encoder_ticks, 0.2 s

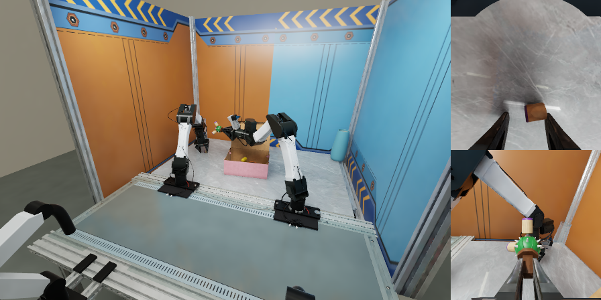R joints 47 116 72 47 -33 -7, 320 172 242, 18 98 5, 97 -19 17, 14. L joints 12 122 89 -46 8 -1, 436 381 18, 20 -9 -98, 21 -97 13, 49. Camera -828 -270 634, 86 33 -39, 36 -93 0
2580,3365,2863,2588,1678,1964,14,2189,3441,3057,1527,2134,2037,49

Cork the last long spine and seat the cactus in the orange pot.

2580,3365,2863,2588,1678,1964,0,2231,3370,2972,1654,2294,2375,50
